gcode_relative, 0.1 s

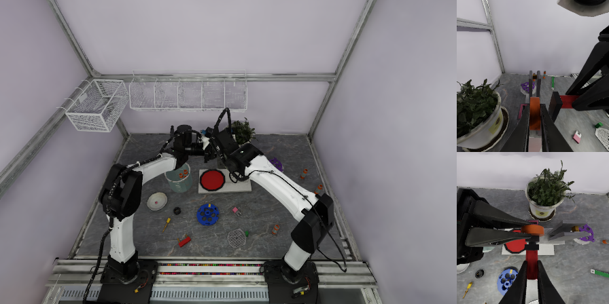R 358 -73 266, 67 4 -74, 6 -100 -1, 16. L 417 -53 246, 5 -99 -12, -100 -5 1, 15. Camera -132 -64 886, 64 0 -77, 0 -100 0

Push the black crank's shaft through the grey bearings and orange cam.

T1 G91 G1 X-0.4 Y-0.1 Z-0.1 A0.0 B0.0 C0.0 S0.0
T2 G91 G1 X0.0 Y0.0 Z0.0 A0.0 B0.0 C0.0 S0.0
